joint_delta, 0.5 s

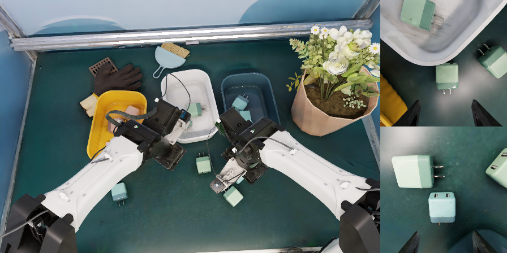R joints 36 103 73 -61 0 -94, 258 -120 74, -1 0 -100, 78 63 0, 62. L joints -34 104 76 -48 2 5, 312 83 90, 19 -17 -97, -64 -77 1, 62. Camera 73 20 847, 38 0 -92, -5 -100 -2

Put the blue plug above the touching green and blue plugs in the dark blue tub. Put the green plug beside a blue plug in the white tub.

R505501466534503497501 L491530463568494477501
